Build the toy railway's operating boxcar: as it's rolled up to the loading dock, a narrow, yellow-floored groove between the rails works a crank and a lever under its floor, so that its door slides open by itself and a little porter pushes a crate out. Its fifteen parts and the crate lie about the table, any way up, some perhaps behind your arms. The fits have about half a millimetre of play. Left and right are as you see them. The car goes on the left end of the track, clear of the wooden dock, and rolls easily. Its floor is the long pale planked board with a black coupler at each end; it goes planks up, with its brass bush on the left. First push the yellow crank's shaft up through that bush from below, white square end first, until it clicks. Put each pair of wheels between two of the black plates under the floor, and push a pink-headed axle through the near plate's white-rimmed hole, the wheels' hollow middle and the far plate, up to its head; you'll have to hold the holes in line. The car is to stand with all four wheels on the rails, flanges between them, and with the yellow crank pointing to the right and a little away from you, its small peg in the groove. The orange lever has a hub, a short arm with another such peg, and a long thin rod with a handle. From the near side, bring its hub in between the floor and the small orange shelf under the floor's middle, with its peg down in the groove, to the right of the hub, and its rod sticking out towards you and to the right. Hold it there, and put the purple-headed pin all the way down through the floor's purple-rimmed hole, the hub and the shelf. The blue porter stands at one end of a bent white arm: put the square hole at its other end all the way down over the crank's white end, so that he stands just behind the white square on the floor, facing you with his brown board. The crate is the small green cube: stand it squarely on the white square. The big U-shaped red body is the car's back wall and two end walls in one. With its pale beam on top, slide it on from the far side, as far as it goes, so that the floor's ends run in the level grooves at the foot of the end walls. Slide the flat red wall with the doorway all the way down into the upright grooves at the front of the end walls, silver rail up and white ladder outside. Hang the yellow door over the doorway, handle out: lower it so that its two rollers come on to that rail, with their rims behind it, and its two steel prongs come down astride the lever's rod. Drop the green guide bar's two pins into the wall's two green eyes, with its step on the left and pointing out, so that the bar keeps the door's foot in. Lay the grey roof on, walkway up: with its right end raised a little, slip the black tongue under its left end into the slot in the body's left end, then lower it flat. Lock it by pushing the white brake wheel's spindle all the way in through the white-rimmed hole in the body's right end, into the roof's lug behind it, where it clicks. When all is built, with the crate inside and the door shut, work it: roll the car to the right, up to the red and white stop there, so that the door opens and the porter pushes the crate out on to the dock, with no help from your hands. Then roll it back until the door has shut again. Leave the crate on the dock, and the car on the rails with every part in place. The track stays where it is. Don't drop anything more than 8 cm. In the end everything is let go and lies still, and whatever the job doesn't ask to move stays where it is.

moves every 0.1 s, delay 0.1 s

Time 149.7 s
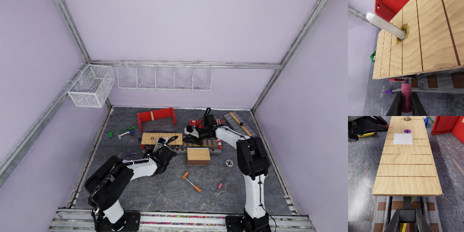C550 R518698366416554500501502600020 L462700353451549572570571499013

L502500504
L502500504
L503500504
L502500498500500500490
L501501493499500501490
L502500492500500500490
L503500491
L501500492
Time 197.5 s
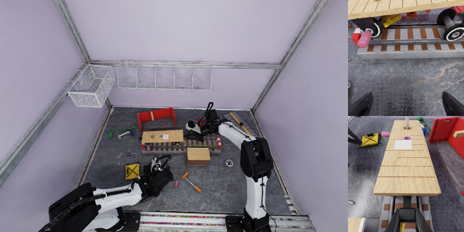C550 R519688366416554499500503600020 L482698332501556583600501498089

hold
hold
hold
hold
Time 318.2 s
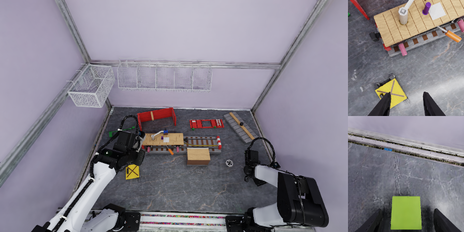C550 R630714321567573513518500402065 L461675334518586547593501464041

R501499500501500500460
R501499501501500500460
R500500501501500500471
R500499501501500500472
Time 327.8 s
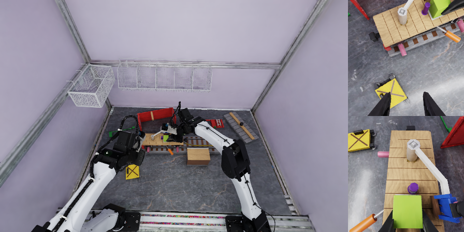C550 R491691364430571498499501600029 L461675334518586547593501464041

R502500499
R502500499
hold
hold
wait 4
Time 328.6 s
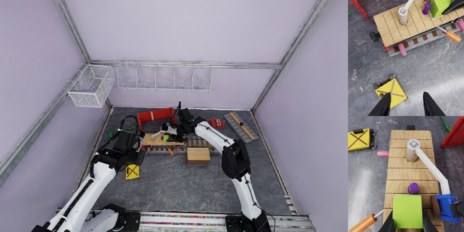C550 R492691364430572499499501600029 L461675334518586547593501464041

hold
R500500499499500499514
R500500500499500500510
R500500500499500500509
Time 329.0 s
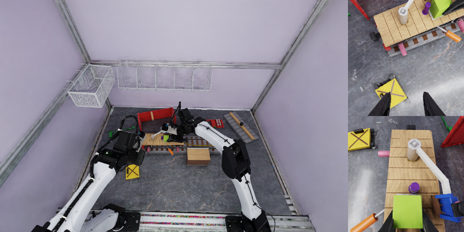C550 R492691363431572498499502600039 L461675334518586547593501464041

R498498501
R498498501
R498498501
R498498501
R498498502
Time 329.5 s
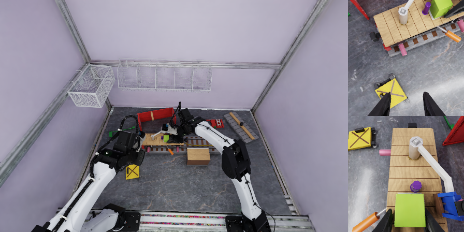C550 R492691363431573497499503600039 L461675334518586547593501464041

R497498503
R497498503
R497499502
R498502501
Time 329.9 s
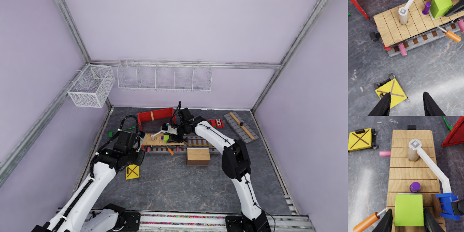C550 R492690363431572498499502600039 L461675334518586547593501464041

R499502501
R499502501
R499502501
R499503500
R499503500
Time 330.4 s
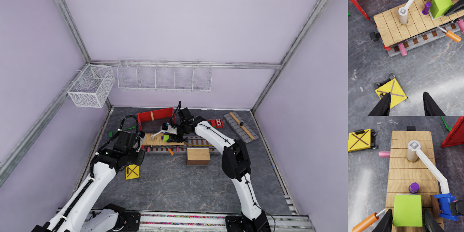C550 R492690363430572499499501600039 L461675334518586547593501464041

R499503499
R500504499
R500504499
R501504499
R501504499
R501503499
R501503499
R501502499
R500502499
R500502499
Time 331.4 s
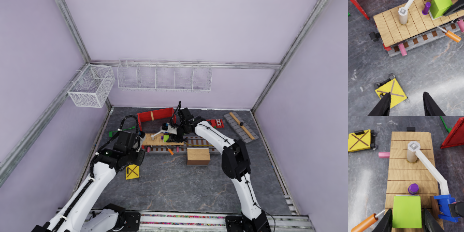C550 R491690364430572498499501600039 L461675334518586547593501464041

R500502499
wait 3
R507496500 L499491511500497501500
R514492500499501499500 L498481522500494502500
R519487498498500499500 L499465550504487502500
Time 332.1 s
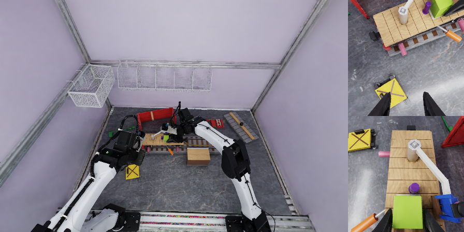C550 R492691363430572498499502600039 L461675335517587546593501464041

R523480496498500499500 L501452571509482502500
R531471500500502498500 L503457587513478501500
R537462504504504498500 L504467593515475500500
R551453501504514495500 L504487595516474498500
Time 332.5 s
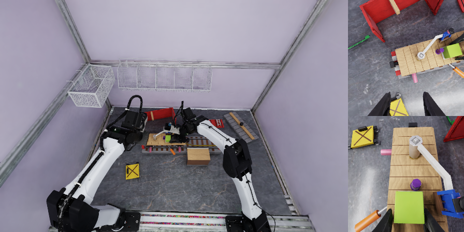C550 R497690363431572495499506600039 L463664357508584553598504479041

R563448498503523491500 L505498598518473497500
R574447490501532489500 L505516591518473497500
R580450487499538488500 L506526586519474496500
R585463479498543488500 L504533567516477497500
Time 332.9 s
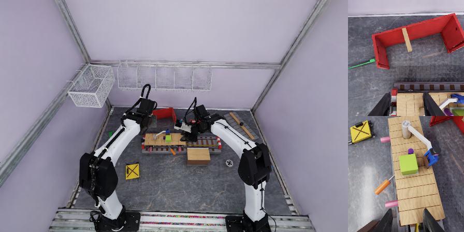C550 R515679359438578507520507598039 L467670385495579562600505502041

R586473476497545489500 L502534553514480497500
R586484471497547490500 L500521535512484498500
R584488471499547491500 L500510525510488498500
R581494468501547493500 L500497517509492498500
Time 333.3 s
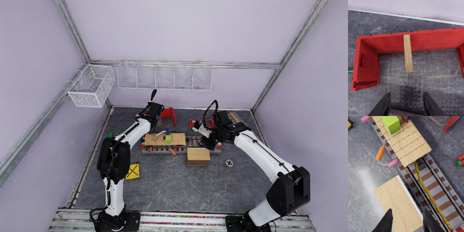C550 R540674347454585524558509581039 L468686398485575564598504519041

R578498467502547494500 L500492513507495499500
R567501471503542495500 L500492510506496500500
R557502476504537496500 L500493508504497500500
R541501485504528497500 L500494508504498500500
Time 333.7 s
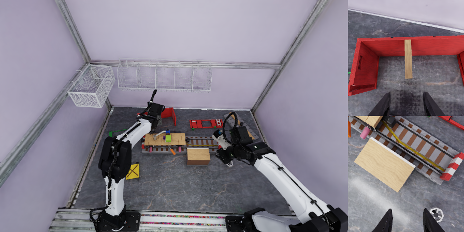C550 R560676333472589537586506551039 L468686400483573566597502523041

R530499491504521498500 L501494507504498500500
R519494499505514499500 L501496506503499500500
R513492502505509499500 L501497505
R510491504505506499500 L500498503
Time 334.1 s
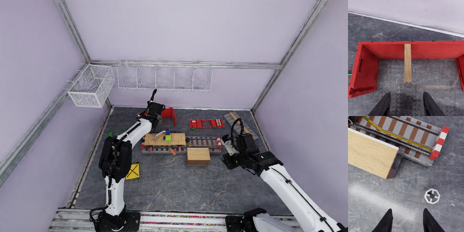C550 R567679329480589540593505535039 L468685401482572568597501524041

R509490505506505499500
R508490505506505498500
R508490504506504498500
R506491504505503499500
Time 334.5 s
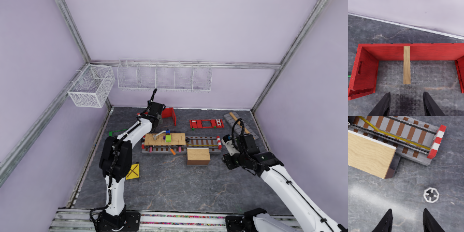C550 R568678329481589542594505533039 L468685402482571568597501524041

R504494503503502499500
R502497503
R501499502
hold
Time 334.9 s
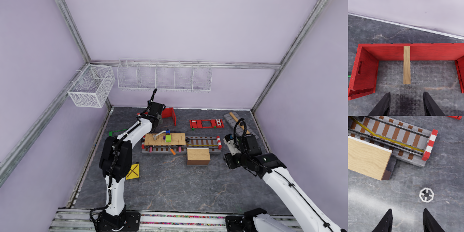C550 R569677330483588545595503531039 L468685402482571568597501524041

R499499501
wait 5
R499499501
hold
R499498501
R499498501
R500498501
hold
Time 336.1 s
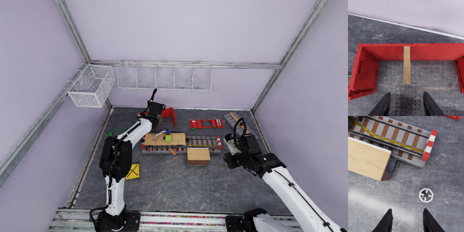C550 R569677330483588545595502531039 L468685402482571568597501524041

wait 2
L498507507501500500507
L497514515501500500507
L496521520
L494525523
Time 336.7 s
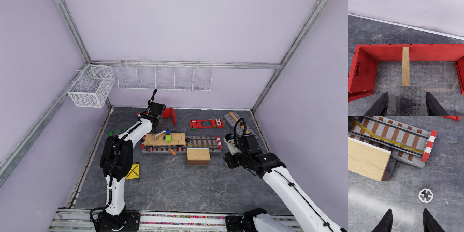C550 R569676330483588545595502531039 L469687403482571568597501524047

L492520520
L492513517501500500500
L496504513
L499499510
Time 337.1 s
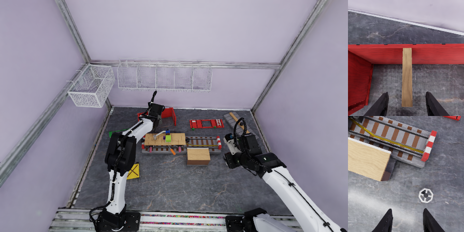C550 R569676330483588545595502531039 L467694408481572567597502525047

L499499506
L499501505
L499502504
L499502504
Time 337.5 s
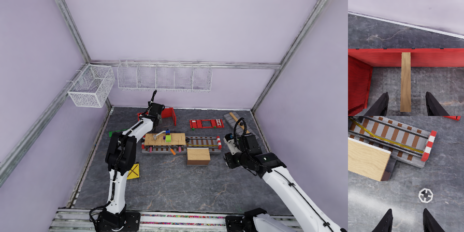C550 R569676330483588545595502531039 L467693409481571568597502525047

L498502503
L498501503
L499500502
hold
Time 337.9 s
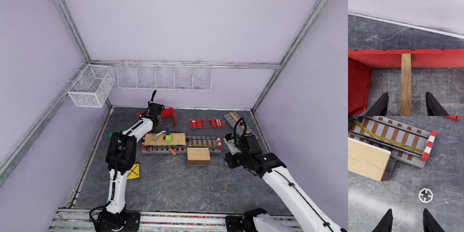C550 R569676330483588545595502531039 L467694410482571568597501525047

hold
hold
hold
L500500500500500500460
L500500500500500500460
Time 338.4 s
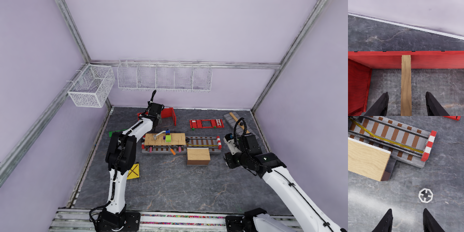C550 R569676330483588545595502531039 L466694410482571568597501525038

L500500499500500500472
L500500500500500500488
L500501499500500500489
L500500499500500500489
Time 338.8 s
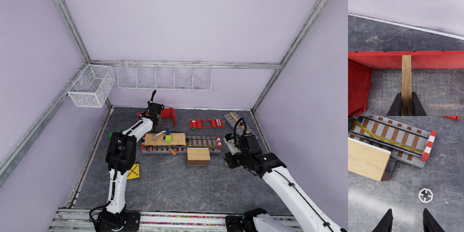C550 R569676330483588545595502531039 L466694410482571568597501525012

L500490497498500500490
L499479494497500501490
L499473497498500500490
L500468501502500500490
L500472503504500499490
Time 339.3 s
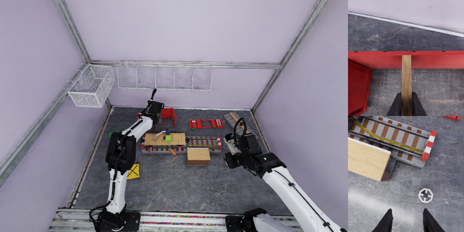C550 R569676330483588545595502531039 L466692409482573565597503524012

L500476503504499499490
L499479502504499499490
L499477503505499499490
L500478504506499499490
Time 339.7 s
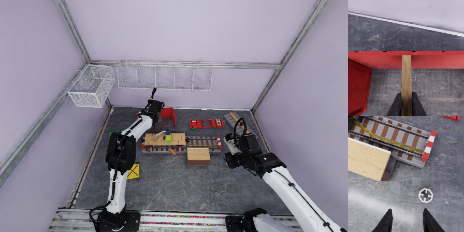C550 R569676330483588545595502531039 L466691408482574564597504524012

L500478504506499499490
L500478504506499499490
L500478504505499499490
L500479504505499499490
L500481504505499499490
L499489501503499500490
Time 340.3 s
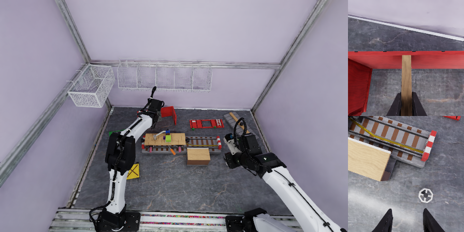C550 R569676330483588545595502531039 L467687409482573566597502524012

L499497501
L499504500
L499506500
L499506500
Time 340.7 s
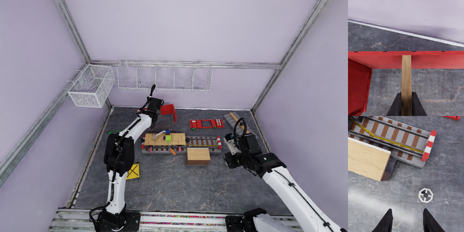C550 R569676330483588545595502531039 L467684410482571568597501524012

L500506500
L500506500
L500506500
L500506500
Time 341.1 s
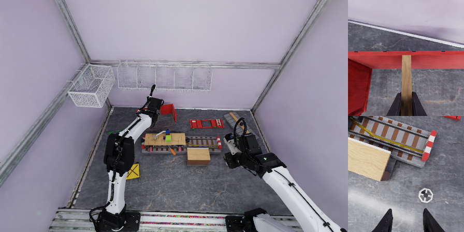C550 R569676330483588545595502531039 L466684410482570569597501524012

L500506499
L500506499
L500506499
L500506499
L500506499
L500506499
R496490514506502499500 L500506499
R491480529511503498500 L500506499
R479467550518507499495 L500506499
R469457565524510501495 L500505499
R457454571527513504494 L500504499
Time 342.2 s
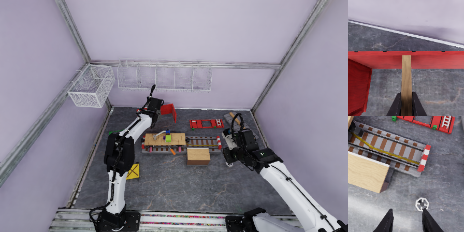C550 R566671339487584552596497529036 L466684410482571568597501525012

R452453571529515507500 L500502499
R443456565531516511494
R439458560532517514495
R432463550532518518493
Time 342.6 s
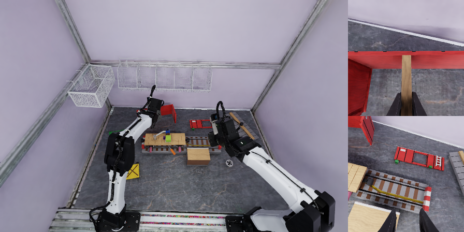C550 R550662360490569572598492521029 L466685410482571568597502525012

R428465544533519522495
R424472529532519527492 L511489491499504500490
R423476518532518531494 L522479482498508500490
R426485501530518536492 L534463470498514500490
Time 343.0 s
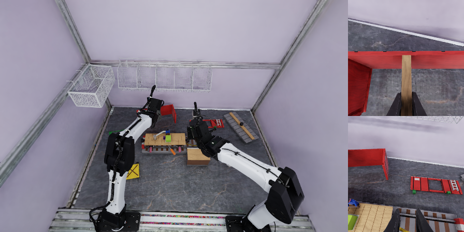C550 R525659372492547588600500509020 L467686409482571568597502524012

R430491490529517540494 L547446460500519499490
R439503475526517543493 L546437462505520498490
R448512464523516545495 L538438468508517496490
R462525455519514546495 L522464475506512497490
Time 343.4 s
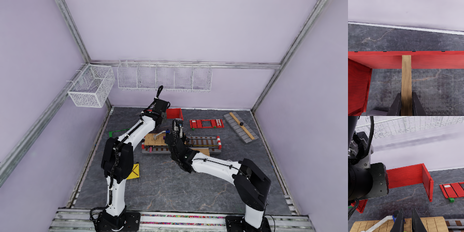C550 R498663369491521597597526503010 L479676399492572569600502510012

R474536449515513546500 L511489480503508498490
R490549452511511542495 L504504483500505500490
R499557456507509538500 L504506485499504500490
R509553482504507528500 L504492492502504499490
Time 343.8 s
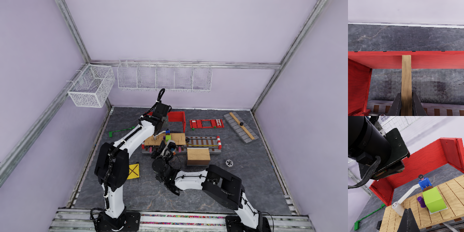C550 R484677354494504600582557502000 L481678391495573568600503504012

R514545504502505519500 L506480497505503497490
R515525516501504513500 L506477498505503497490
R514511518501504510500 L506477498505503497490
R507502509501502508500 L506478498505503497490
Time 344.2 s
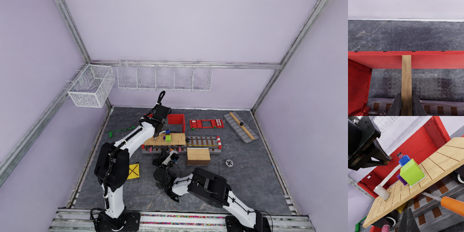C550 R487690354499501600573568499000 L481680391495574568600504504012

R500502501501500506500 L506478498505503497490
R498504497500499504500 L505480499504503497490
R499506497 L504486500503502498490
R499506497 L503495501
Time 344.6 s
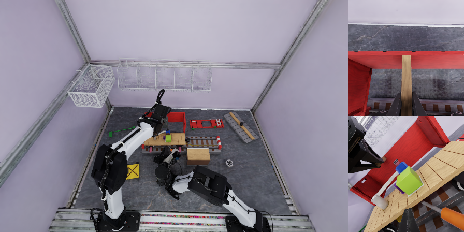C550 R488689356501500600570572499000 L482673390498570571600501502012

R499506497 L502502501
R499506497 L501503501
R500506498 L500503501
R501505499 L500503501
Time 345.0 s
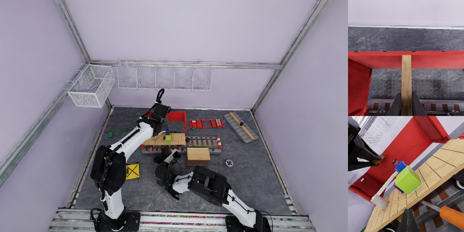C550 R488690356501500600568573499000 L482673390499570571600500501012

R501503499 L500503501
R501502499 L500502501
R501502499 L500502501
R502502500 L500502501
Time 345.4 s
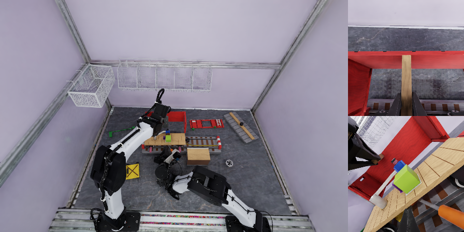C550 R489690356501500600568573499000 L482673390499570571600500501012

R501502499 L500502501
L500502501
L500502501
L500503500
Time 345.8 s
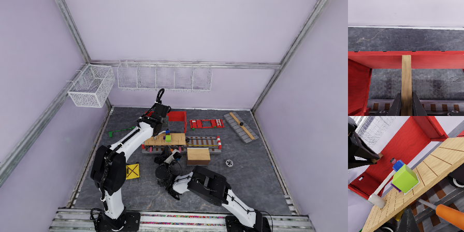C550 R489691356501501600568573499000 L483673390499570571600500501012

L499503499
L499502499
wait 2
R498500503500499499500 L499502497
R497500507500498499500 L499503495
R497499509 L499503495
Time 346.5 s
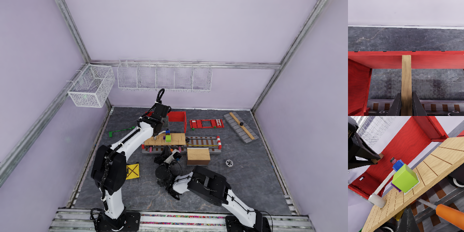C550 R489691356501501600568573499000 L483674390499571571600501501012

R496499509 L499503496
R498498508 L498502496
R498498508 L498502496
R498497506 L498501497
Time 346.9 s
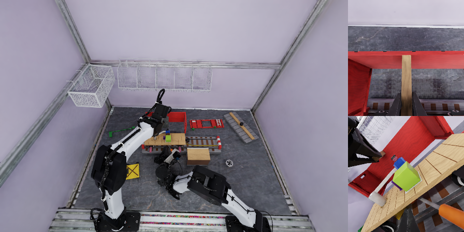C550 R488691356498501600569573501000 L483674390499571570600501501012

R498497505 L498498498
R498497505 L499495499
R498497505 L499494500
R499497505 L499493500
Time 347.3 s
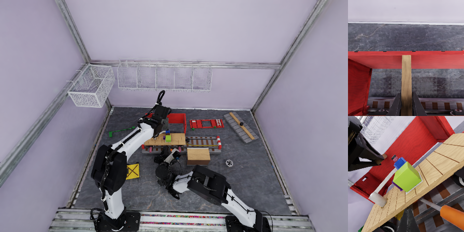C550 R487691357498501600568573501000 L482676389498572570600501501012

R500499503 L499493500
L499494500
L499497500
hold
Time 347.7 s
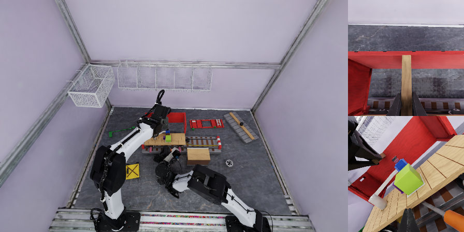C550 R487691358499501600569572500000 L482674389499571571600501501012

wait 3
L500501498
L500501495
L500500493499500500490
L501498493
